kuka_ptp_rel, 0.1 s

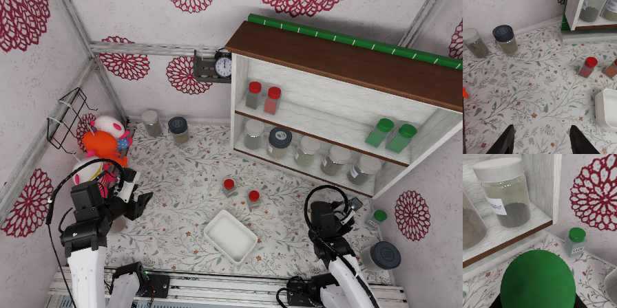R joints 12 48 27 -18 55 39, 249 -391 182, 62 -70 -34, -77 -63 -10, 42. L joints 19 46 56 -53 34 28, 237 285 268, 75 -35 -56, -43 -91 -1, 57. Camera -91 -3 982, 57 2 -82, 5 -100 1

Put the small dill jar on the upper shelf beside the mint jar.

R: PTP_REL {A1 0.86, A2 0.70, A3 4.82, A4 -3.61, A5 -0.60, A6 -0.93}
R: GRIP(27.9)
L: GRIP(58.1)
